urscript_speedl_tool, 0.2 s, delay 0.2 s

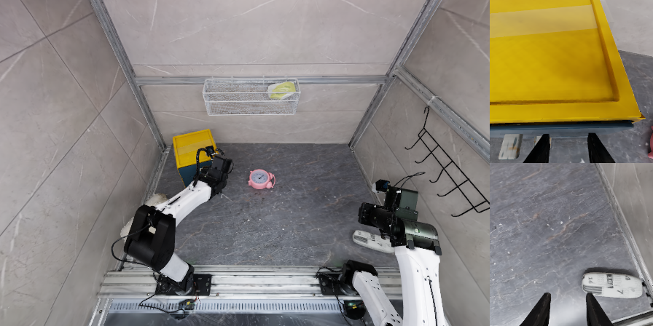R 424 647 324, 17 77 62, 97 0 -26, 33. L -151 693 557, -28 56 78, 95 4 31, 34. Camera 875, -1 76 65, 100 1 0

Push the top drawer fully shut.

speedl(in_tool([0.000, 0.000, 0.000, 0.00, 0.00, 0.00]), a=5) # right
rq_move(164) # right
speedl(in_tool([-0.004, 0.000, 0.002, 0.01, -0.02, 0.01]), a=5) # left
rq_move(164) # left
